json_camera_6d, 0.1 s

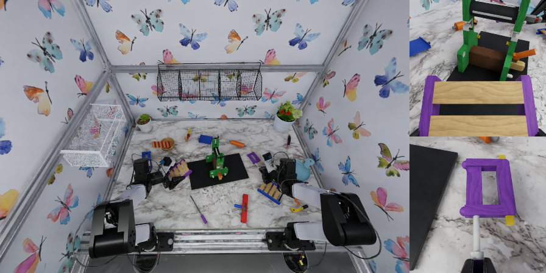R 306 178 925, -33 -13 93, 90 -33 28, 10. L -126 171 842, 83 -15 54, 51 62 -60, 83. Camera 881, 0 -63 -78
{"right": {"position": [0.306, 0.178, 0.925], "rotation": [-0.270, -0.936, -0.226, 0.903, -0.327, 0.277], "gripper": 0.010}, "left": {"position": [-0.126, 0.171, 0.842], "rotation": [0.240, -0.772, -0.589, 0.508, 0.617, -0.601], "gripper": 0.083}}

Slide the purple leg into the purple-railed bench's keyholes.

{"right": {"position": [0.306, 0.171, 0.923], "rotation": [-0.269, -0.930, -0.249, 0.903, -0.333, 0.270], "gripper": 0.000}, "left": {"position": [-0.126, 0.171, 0.842], "rotation": [0.240, -0.772, -0.588, 0.507, 0.616, -0.602], "gripper": 0.042}}
